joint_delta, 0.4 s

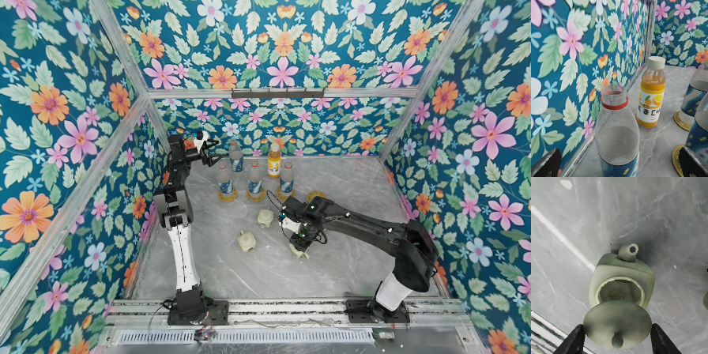R joints 50 99 77 -65 0 1, 206 -59 110, 3 3 -100, 76 -65 0, 52. L joints 14 150 129 8 81 13, 618 284 198, 38 -92 -7, -92 -38 1, 92. Camera -107 71 888, 63 0 -78, -1 -100 -1

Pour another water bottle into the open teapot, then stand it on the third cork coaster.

R497542487526499497489 L500500500500500500501
